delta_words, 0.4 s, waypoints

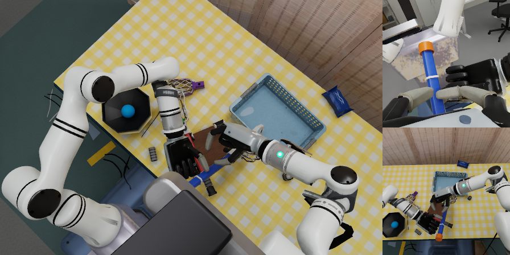R 55 771 110, -77 36 -53, -47 24 85, 34, tips -10 72 129, -9 129 136, -15 89 80, -33 88 75, -52 93 72. L 42 824 65, 74 -40 -55, -10 74 -66, 16, tips -7 80 127, -5 122 135, 5 90 80, 22 91 75, 41 97 72. Camera 1110, 0 97 23, 100 0 0

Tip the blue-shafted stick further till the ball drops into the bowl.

R right 10 down 11 tipaway 6 ccw 10 tipright 13 open 4t500501500i500499500r500500500 L right 4 down 2 near 6 tipaway 1 cw 1 close 16t500500500i500499500
